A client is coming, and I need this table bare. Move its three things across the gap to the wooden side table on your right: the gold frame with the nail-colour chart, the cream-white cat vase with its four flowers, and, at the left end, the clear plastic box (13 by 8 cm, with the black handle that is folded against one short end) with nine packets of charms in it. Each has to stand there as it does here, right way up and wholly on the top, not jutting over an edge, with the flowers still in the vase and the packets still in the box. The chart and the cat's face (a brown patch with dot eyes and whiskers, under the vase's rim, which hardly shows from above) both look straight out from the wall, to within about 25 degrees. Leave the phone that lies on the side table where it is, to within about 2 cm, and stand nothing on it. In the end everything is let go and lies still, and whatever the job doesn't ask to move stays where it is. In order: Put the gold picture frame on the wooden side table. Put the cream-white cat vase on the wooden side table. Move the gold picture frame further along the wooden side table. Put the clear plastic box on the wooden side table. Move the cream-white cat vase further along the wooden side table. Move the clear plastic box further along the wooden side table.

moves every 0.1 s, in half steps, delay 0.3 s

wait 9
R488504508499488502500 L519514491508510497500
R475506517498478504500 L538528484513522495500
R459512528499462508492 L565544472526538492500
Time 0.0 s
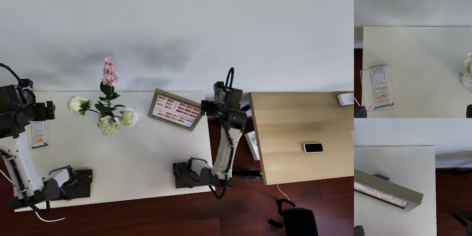C571 R588706328495590544599501510094 L413710312502588548599493507094

R444512536498450510492 L584538474538550488500
R429510541501438513490 L599544480548558486500
R421506544504432515494 L605546490552564486500
R418504542508430517491 L606554497555566485500
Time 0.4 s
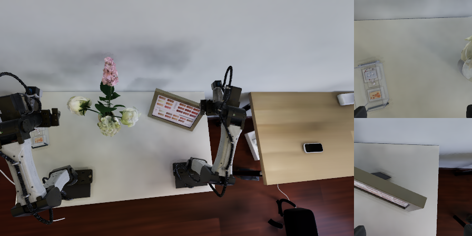C571 R586709330490591540598502518089 L417719306508587548600491500094

R416502541510428517494 L606554503557568484500
R414504541509426519491 L603554509557568484500
R414504541509426519494 L604550513560570483500
R414508536508428521491 L598548520558568482500
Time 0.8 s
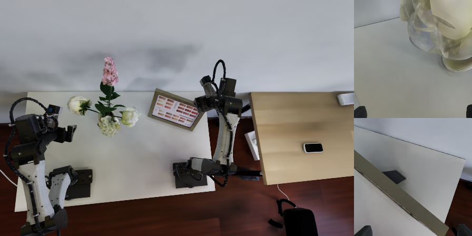C571 R577714337474591532589509545078 L431733299528577557595486472094

R413510527507428523494 L596546525556566481500
R416510517505430522492 L580532531551558483500
R418510512504434521495 L569520533548550486500
R427508502502442521494 L551502534540538489500
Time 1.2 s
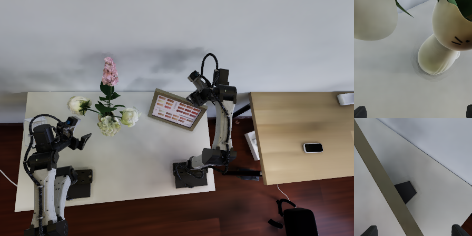C571 R566717344459589522569513571067 L444750298552563558581486443094

R434506495500448520500 L542494528535532491500
R448502490498458519500 L530480520529522493500
R456498487497466516500 L522478510525516494500
R466494483496476514500 L516480503518512495500
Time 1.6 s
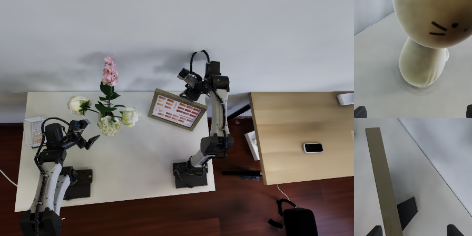C571 R557722350449585512544514589059 L452759301566553553567490426094

R472490479494484513500 L513480499513512495500
R478488479492490512500 L514482498511510494500
R480488480493492510500 L513484495509510495500
R482488481491494509500 L511488496508508497500
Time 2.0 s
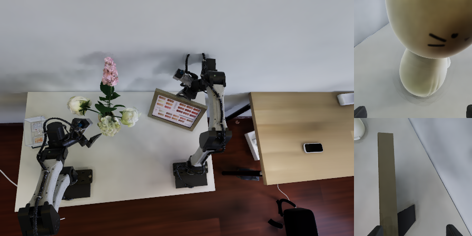C571 R553723351445584506531513594058 L453760303569549554564495423094

R481490483491494509500 L508492497505506498500
R483492484492494508500 L505496498
R489498486493496506500
R495500491494498504500
